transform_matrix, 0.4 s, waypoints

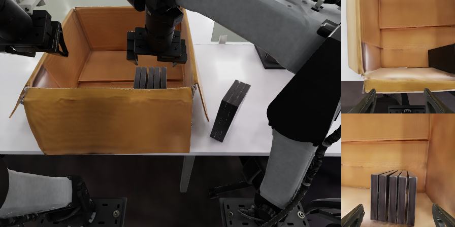R 317 48 239, 38 14 -92, 7 -99 -12, 93. L 262 273 306, 45 1 -89, 1 -100 0, 68. Camera -91 9 555, 61 0 -79, 0 -100 0
right matrix: 0.923 0.069 0.379 0.317 0.018 -0.991 0.136 0.048 0.384 -0.119 -0.916 0.239; gripper: 0.093
left matrix: 0.895 0.007 0.447 0.262 0.005 -1.000 0.006 0.273 0.447 -0.004 -0.895 0.306; gripper: 0.068

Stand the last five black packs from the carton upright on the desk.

right matrix: 0.925 0.064 0.375 0.318 0.013 -0.991 0.136 0.056 0.380 -0.121 -0.917 0.231
left matrix: 0.890 0.003 0.455 0.262 0.003 -1.000 0.002 0.273 0.455 0.000 -0.890 0.307
